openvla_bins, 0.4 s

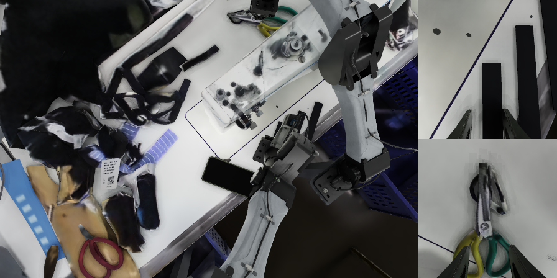R 142 -364 758, -3 4 100, 15 -99 5, 47. L 185 8 760, 19 -41 89, 93 36 -4, 35. Camera 773, 0 -11 -99

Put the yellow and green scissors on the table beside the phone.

129 132 154 127 128 131 127 128 128 128 128 128 128 99
